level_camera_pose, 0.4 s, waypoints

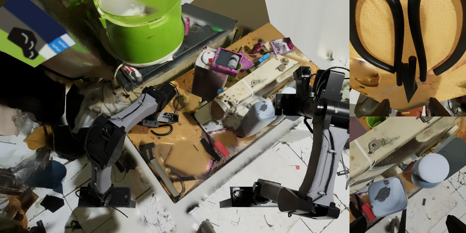R 385 741 352, 0 86 51, 100 0 -1, 92. L -110 1002 389, -24 97 7, -6 6 -100, 48. Camera 1054, 0 93 38, 100 -1 0
R596685338500586551600500499092 L473750347476597507494506400048

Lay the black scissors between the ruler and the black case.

L469762347467595498496496400048
